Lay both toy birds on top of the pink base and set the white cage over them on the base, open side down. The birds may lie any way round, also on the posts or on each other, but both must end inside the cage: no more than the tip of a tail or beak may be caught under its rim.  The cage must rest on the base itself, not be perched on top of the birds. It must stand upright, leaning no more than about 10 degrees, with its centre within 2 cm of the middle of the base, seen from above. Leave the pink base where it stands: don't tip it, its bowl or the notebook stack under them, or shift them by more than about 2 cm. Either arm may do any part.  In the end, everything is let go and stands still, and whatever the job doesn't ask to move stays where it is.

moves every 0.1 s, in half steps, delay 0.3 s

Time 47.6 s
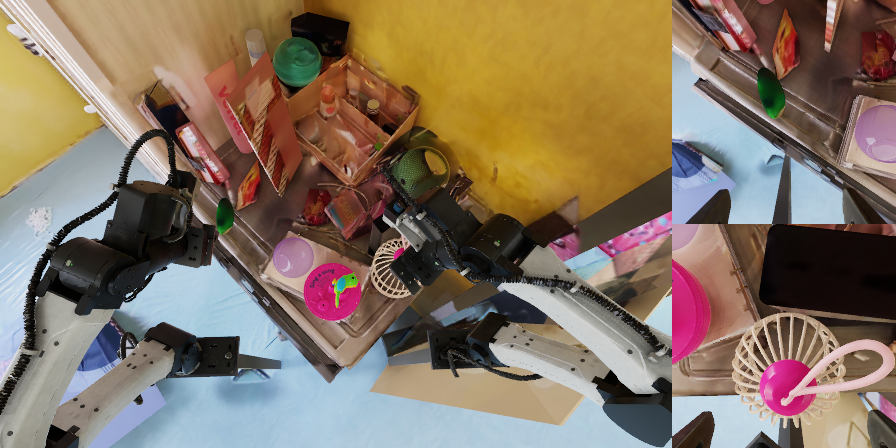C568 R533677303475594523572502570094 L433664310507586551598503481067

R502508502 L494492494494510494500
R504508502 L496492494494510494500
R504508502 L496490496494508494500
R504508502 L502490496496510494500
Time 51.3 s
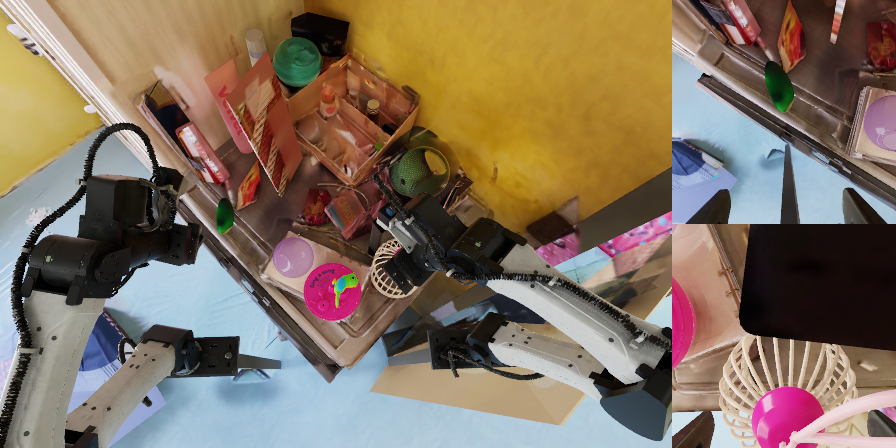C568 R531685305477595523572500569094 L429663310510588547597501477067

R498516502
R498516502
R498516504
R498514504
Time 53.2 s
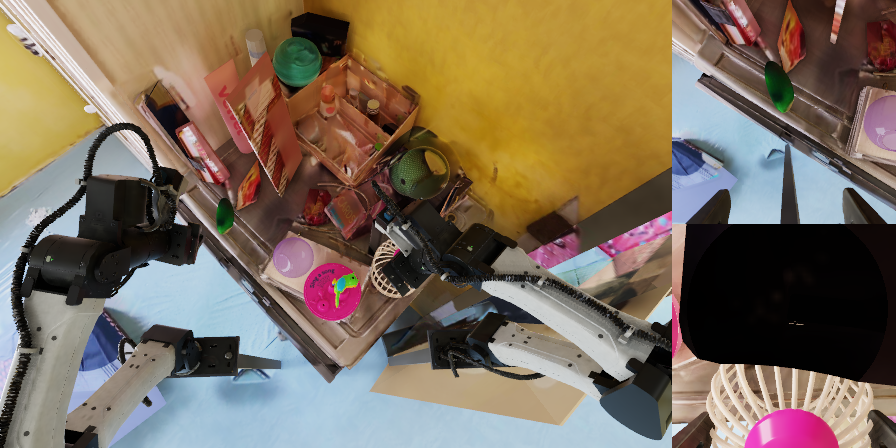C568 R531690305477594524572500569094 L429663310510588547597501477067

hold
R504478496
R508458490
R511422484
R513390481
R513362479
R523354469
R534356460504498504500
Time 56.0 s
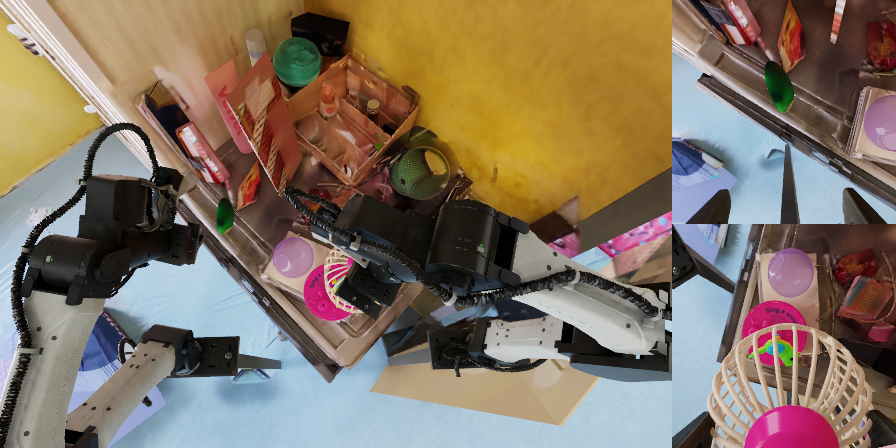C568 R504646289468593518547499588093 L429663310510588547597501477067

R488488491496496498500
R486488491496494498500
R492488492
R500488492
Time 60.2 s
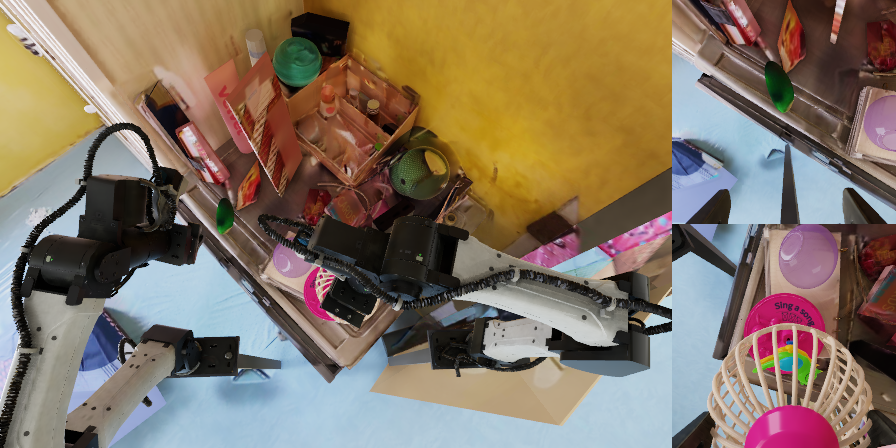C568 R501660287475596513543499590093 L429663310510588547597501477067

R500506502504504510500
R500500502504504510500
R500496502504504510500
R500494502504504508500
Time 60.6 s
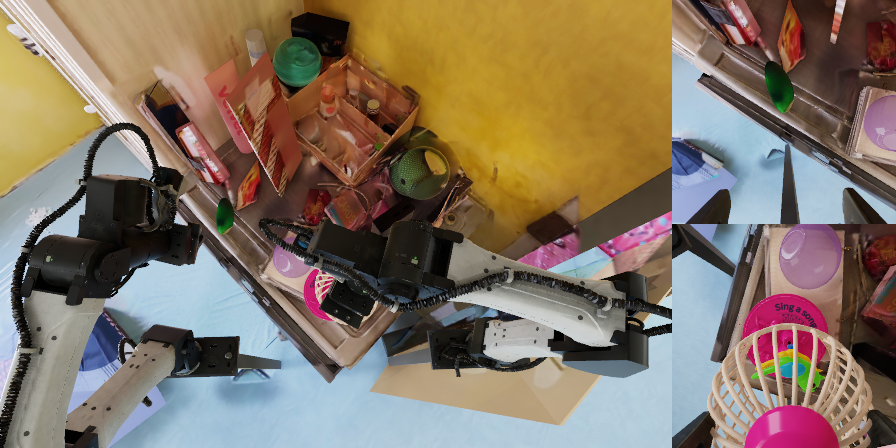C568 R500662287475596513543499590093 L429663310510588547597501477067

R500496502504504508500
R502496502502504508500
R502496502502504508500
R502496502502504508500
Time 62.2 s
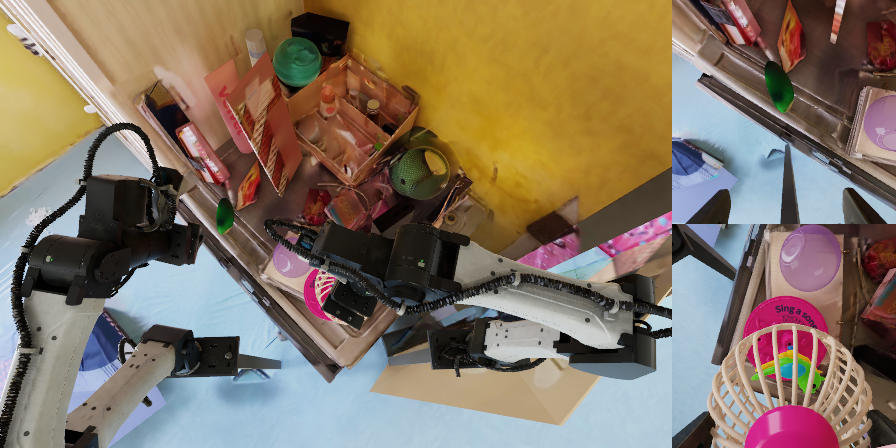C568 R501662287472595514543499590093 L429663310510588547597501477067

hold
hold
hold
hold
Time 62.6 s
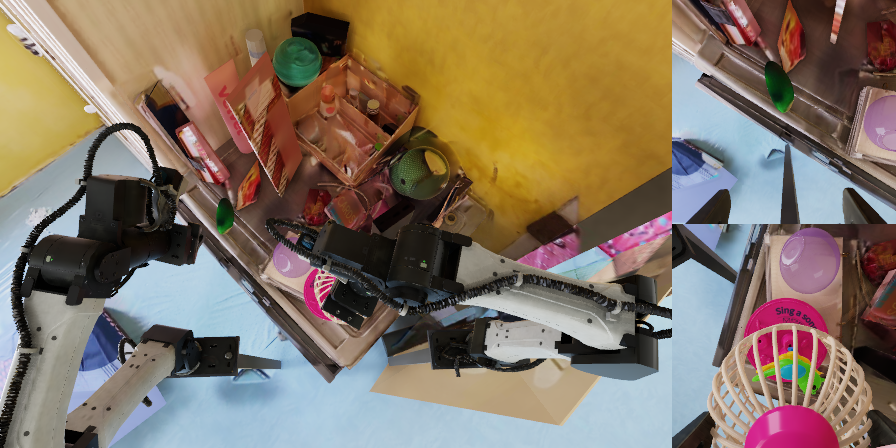C568 R500662287471595514544500590093 L429663310510588547597501477067

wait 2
R496502504
R490504506
R486504507
R484506509
R479508511
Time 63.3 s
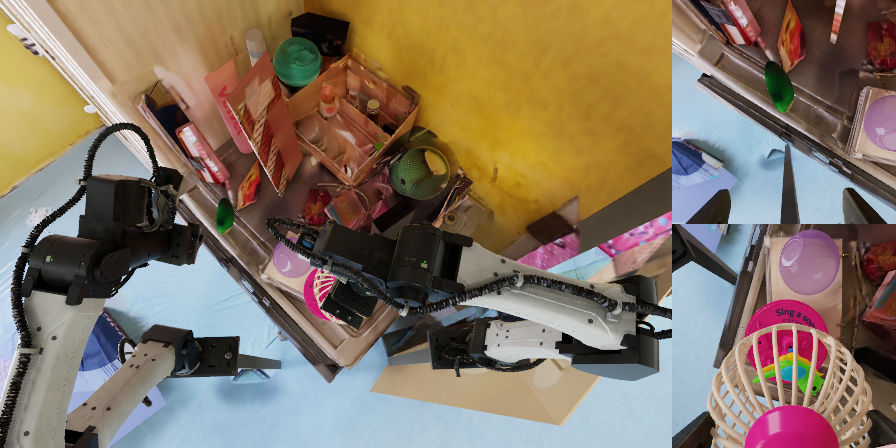C568 R500662287470594515544500590093 L429663310510588547597501477067

R477510513
R475514515
R473512515
R475510513
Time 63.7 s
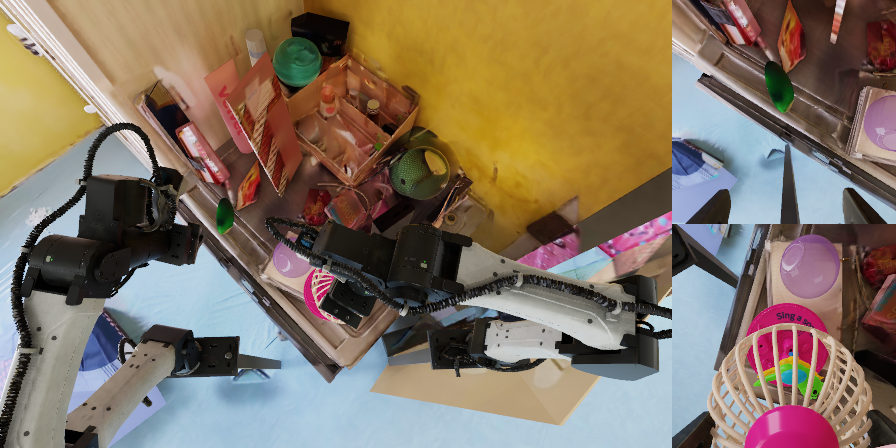C568 R499662288469594515544500590093 L429663310510588547597501477067

R477512513
R479514511
R483518511
R486524509
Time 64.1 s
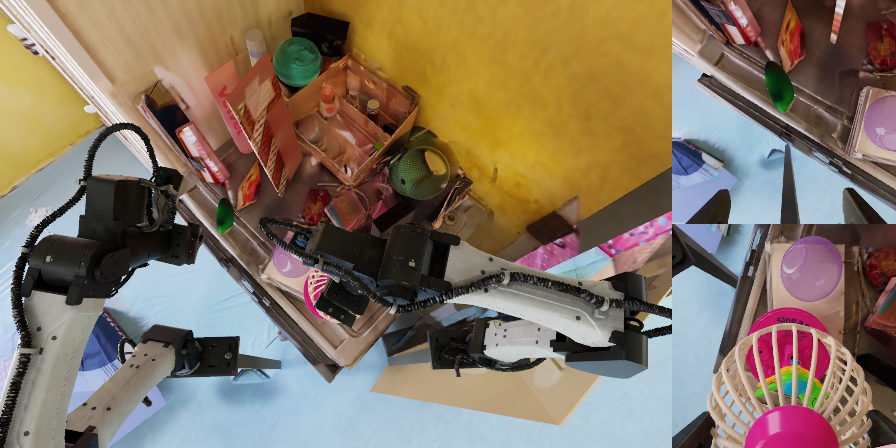C568 R497664288470594515544500590093 L429663310510588547597501477067

R490532510498498494500
R494536508498498494500
R494530508500498494500
R494522508500498494500
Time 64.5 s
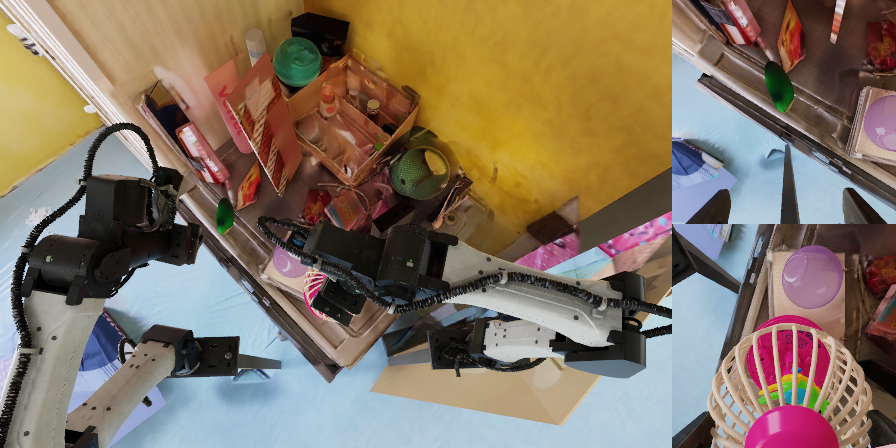C568 R496664289468593515544501590093 L429663310510588547597501477067

R492514508
R494514508
R494514508
R494514508
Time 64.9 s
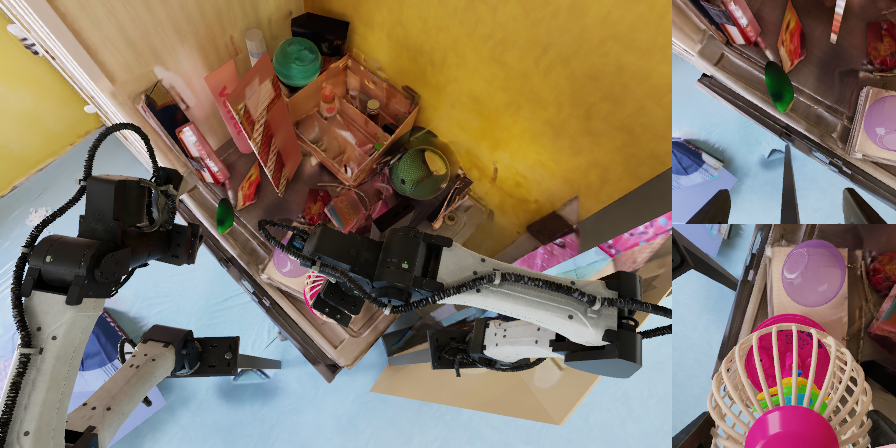C568 R496666289469594515544500590093 L429663310510588547597501477067

R494514508
R496514506
R496514506
R496514506
R494514508
R496514508
R496512506
R496510506
R496510506
R496510506
R496510506
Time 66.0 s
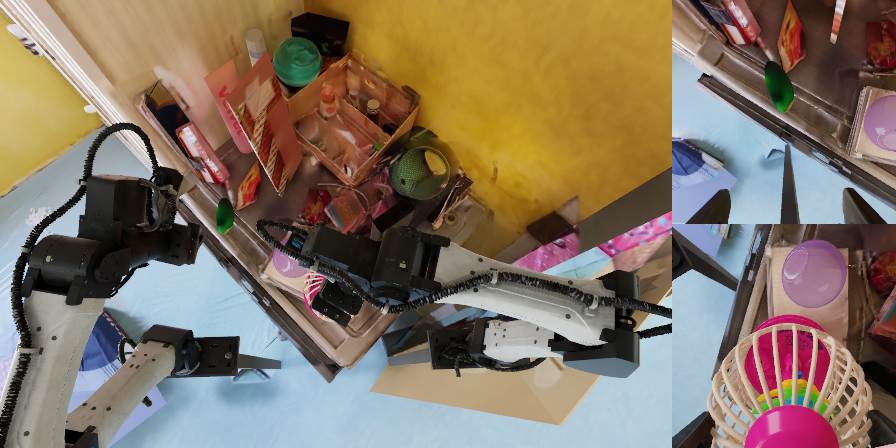C568 R495667289469594515544500590093 L429663310510588547597501477067

R496508506
R498504506
R500500504
R500500504
hold
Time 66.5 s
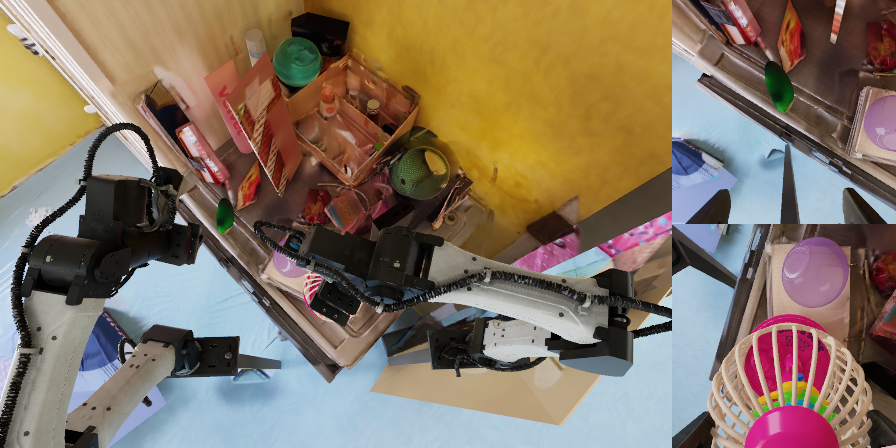C568 R495668289470594515543500590093 L429663310510588547597501477067

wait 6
R500498500500500500514
hold
hold
hold
hold
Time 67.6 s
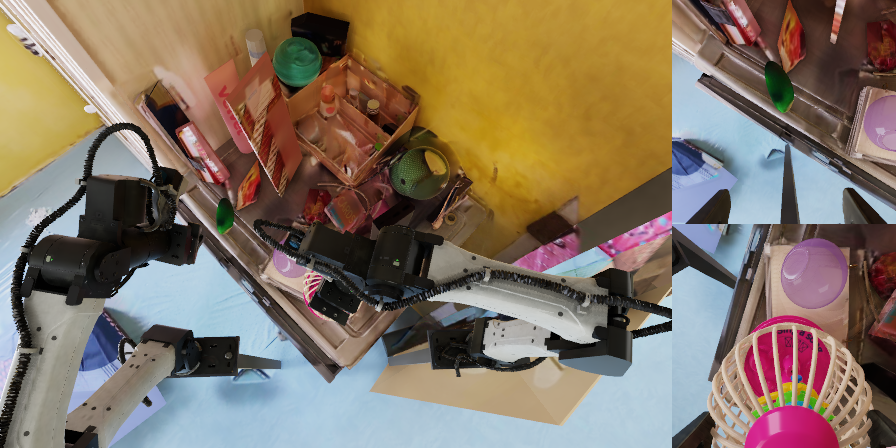C568 R495668289470594515543500590093 L429663310510588547597501477067

R500484500
R500470500
R504442498
R512426497
R534402494
R556392493498500494500
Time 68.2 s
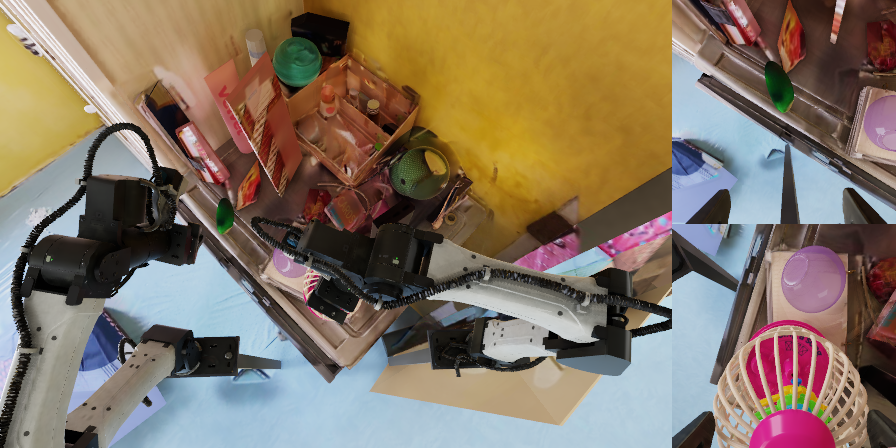C568 R493666290469594515543500590093 L429663310510588547597501477067

R576424491496500492500
R583464490496500490500
R581496488497500488500
R571492485496498494500
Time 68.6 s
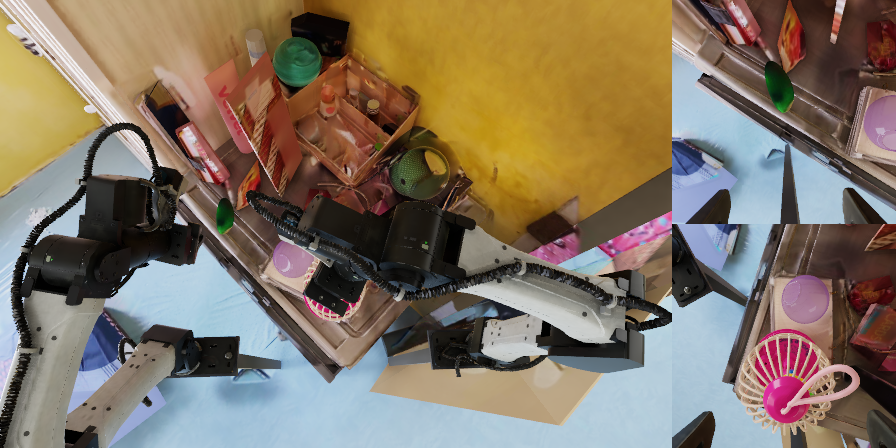C568 R495646292463591518544500590093 L429663310510588547597501477067

R561490485
R551492486
R545498484498496498500
R541500484
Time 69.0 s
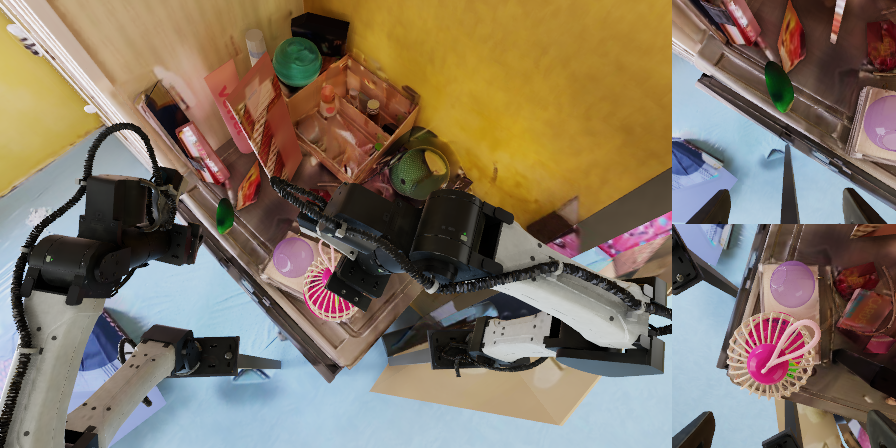C568 R502644292466592518545499589093 L429663310510588547597501477067

R541498486
R539496488
R535498488
R531502485
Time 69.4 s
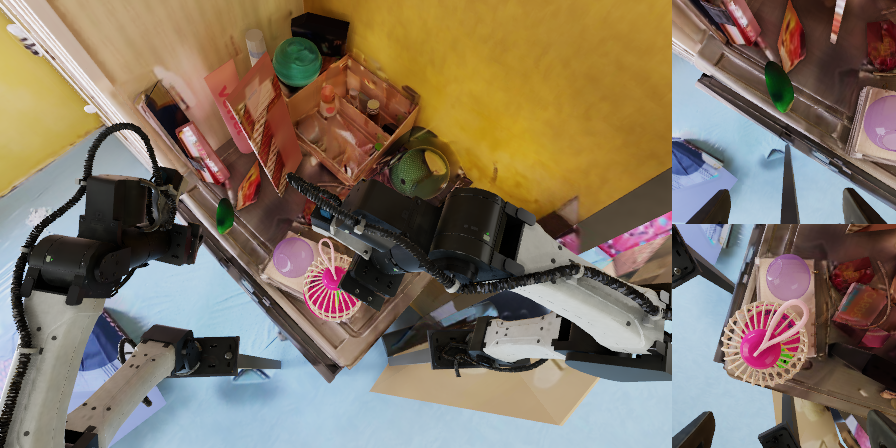C568 R506643292466592518544499590093 L429663310510588547597501477067

R525502483
R523502483
R523502485
R523502485
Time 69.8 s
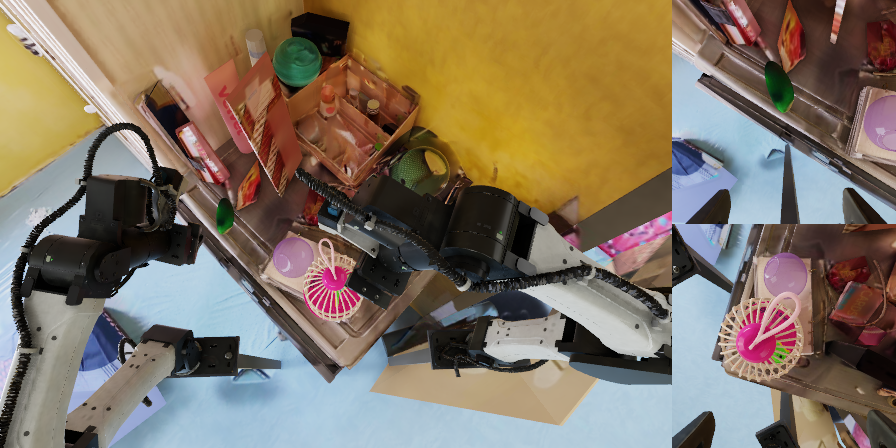C568 R508643292466592518544499590093 L429663310510588547597501477067

R523502485
R523502485
R523502485
R523500485
R519500487
R510500492
R506504494
R504504496
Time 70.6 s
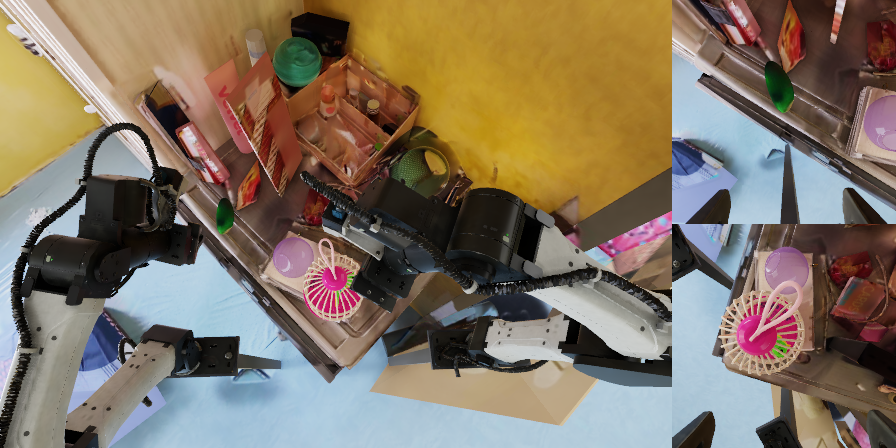C568 R510643291466592518544499590093 L429663310510588547597501477067

R504504496
R504504496
R504504496
R504504496
R504504496
R504504496
R504502496
R502500498
R502500498
hold
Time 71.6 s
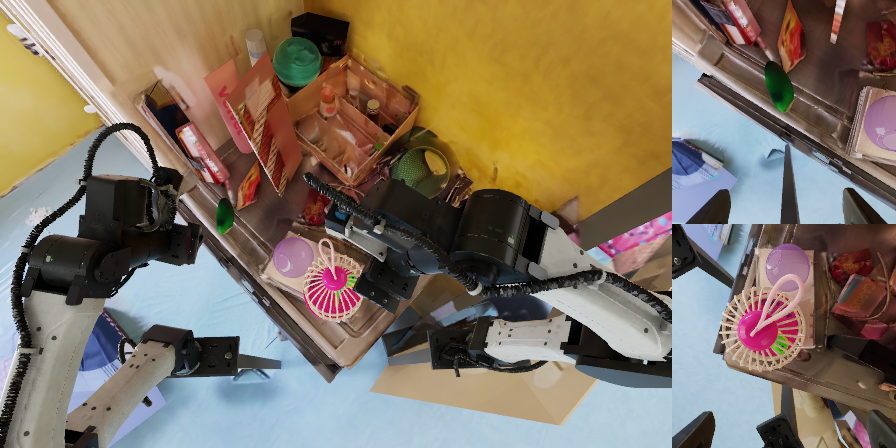C568 R510643291466593517544499590093 L429663310510588547597501477067

hold
hold
hold
hold
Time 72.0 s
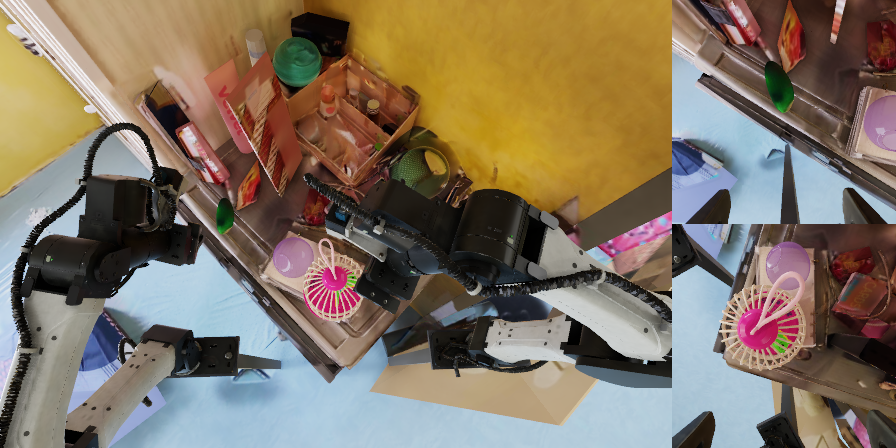C568 R511643291467593517544499590093 L429663310510588547597501477067

hold
hold
hold
hold
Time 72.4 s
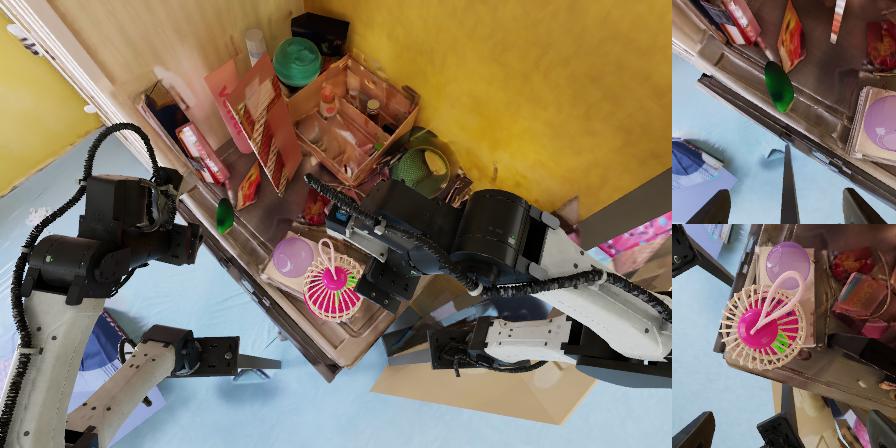C568 R511643291467593517544500590093 L429663310510588547597501477067

hold
hold
hold
hold
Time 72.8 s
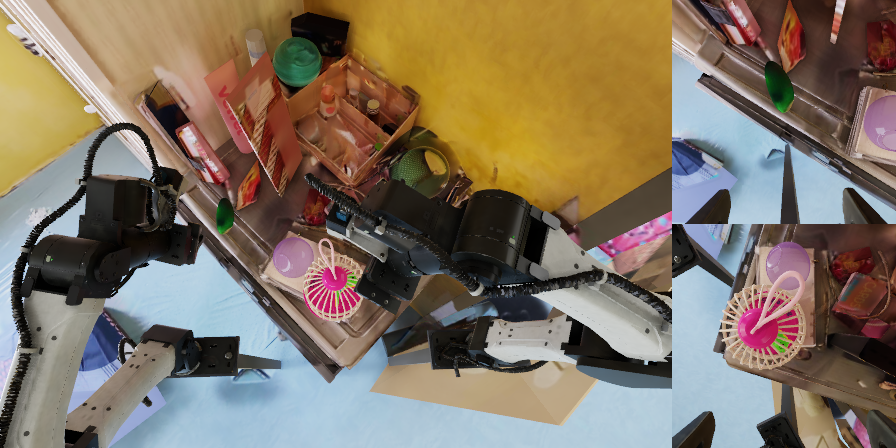C568 R511643291466593517544500590093 L429663310510588547597501477067

done
